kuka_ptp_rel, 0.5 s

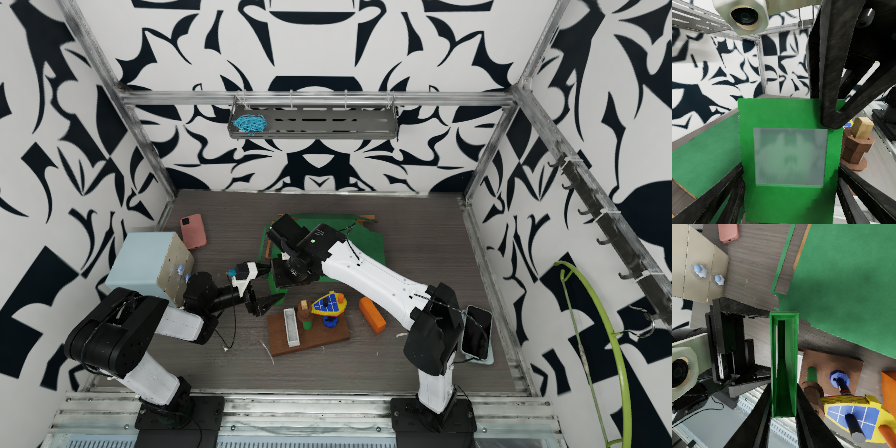R joints 52 106 103 -62 -4 35, 263 56 212, 19 38 -91, 34 -89 -30, 20. L joints -15 95 18 72 53 5, 287 92 158, 38 -92 -5, -93 -38 -2, 86. Camera -114 -63 914, 62 0 -78, 1 -100 1

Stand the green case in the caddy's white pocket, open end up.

R: PTP_REL {A1 0.09, A2 0.10, A3 0.26, A4 -0.45, A5 -0.60, A6 0.10}
R: GRIP(0.0)
L: PTP_REL {A1 0.28, A2 0.13, A3 0.01, A4 0.15, A5 0.27, A6 0.00}
L: GRIP(45.3)
